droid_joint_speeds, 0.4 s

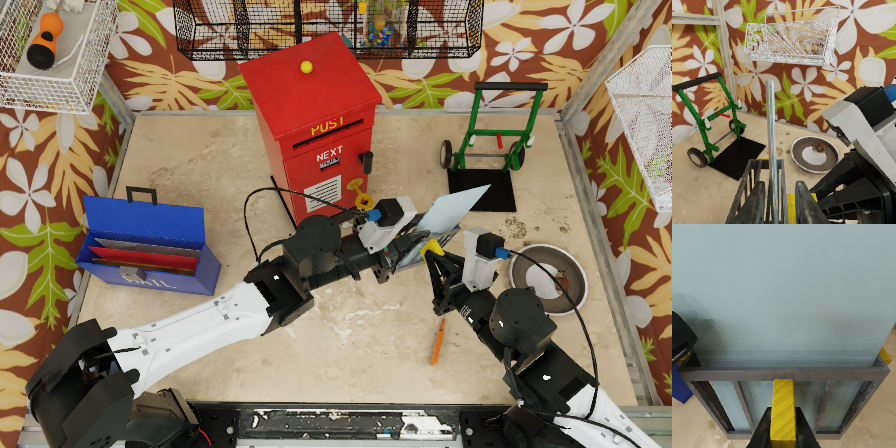R joints 34 40 20 8 4 22, 262 -142 208, 85 48 -22, 40 -85 -34, 12. L joints -51 90 57 28 15 2, 277 -106 279, 41 -91 -9, -91 -41 1, 22. Camera -5 10 855, 45 2 -89, 1 -100 -2

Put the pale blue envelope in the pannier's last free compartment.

[0.00, 0.00, 0.00, 0.00, 0.00, 0.00, 1.00, 0.00, 0.00, 0.00, 0.00, 0.00, 0.00, 0.76]
